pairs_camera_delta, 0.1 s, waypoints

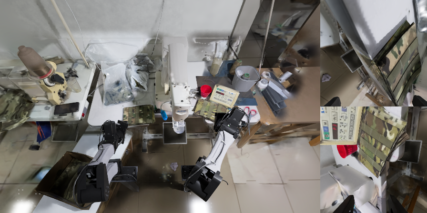R 322 67 926, 6 -19 98, -5 98 20, 46. L -223 140 1045, 20 -23 95, 28 -92 -28, 91. Camera 985, -3 -54 -84

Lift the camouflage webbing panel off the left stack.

R: position x=+0 y=+0 z=+0 rotation rx=+0.1 ry=+0.1 rz=+0.2 grip=-1 | L: position x=+11 y=-10 z=+15 rotation rx=-4.4 ry=+1.6 rz=+1.5 grip=+1
